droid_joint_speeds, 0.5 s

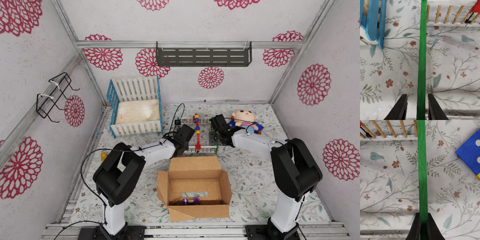R joints 26 111 72 -23 14 23, 425 -135 61, 53 0 -85, 0 -100 0, 9. L joints -38 112 71 -17 -26 -33, 408 72 66, 65 4 -76, 3 -100 -3, 28. Camera -57 52 803, 64 1 -77, -1 -100 -1

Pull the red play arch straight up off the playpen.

[0.00, 0.00, 0.00, 0.00, 0.00, 0.00, 1.00, 0.01, 0.02, 0.00, 0.03, 0.01, 0.01, 0.70]
